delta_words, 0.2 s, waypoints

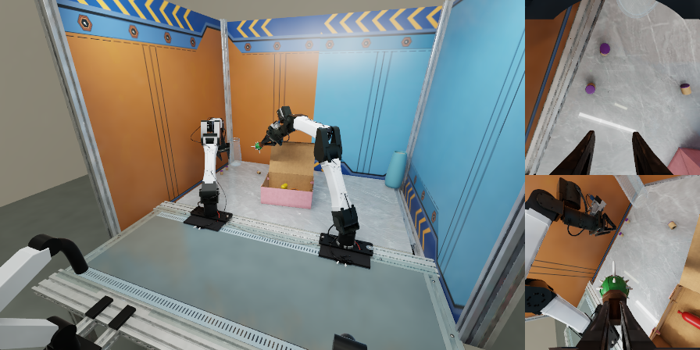R 8 346 1241, -69 56 45, 70 67 24, 14. L -240 509 1457, 16 97 20, 98 -18 9, 45. Camera 634, 0 39 92, 100 0 0

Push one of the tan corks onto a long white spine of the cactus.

R up 2 near 1 tipaway 0 close 14 L left 37 down 49 away 19 tipnear 1 cw 6 tipleft 11 close 1
